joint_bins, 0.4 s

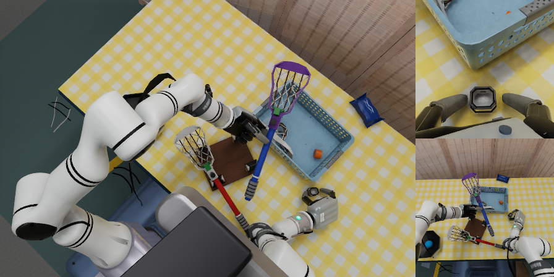R joints 81 -106 -17 -67 30 66 15, 505 -230 20, 42 54 -73, 78 -63 -1, 41, tips -10 69 129, -9 133 136, -15 89 80, -33 88 75, -52 93 72. L joints -118 -73 48 -78 103 42 164, 467 -9 248, 2 -100 1, 48 0 -87, 20, tips -7 80 128, -5 125 136, 5 90 80, 22 91 75, 41 97 72. Camera 210 -18 1110, 17 16 -97, 67 -74 0

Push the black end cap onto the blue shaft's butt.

128 124 129 134 131 128 125 0 128 132 127 128 124 127 128 128 128 128 128 128 128 128 128 128 128 128 128 128 128 128 0 128 128 128 128 128 128 128 128 128 128 128 128 128 128 128
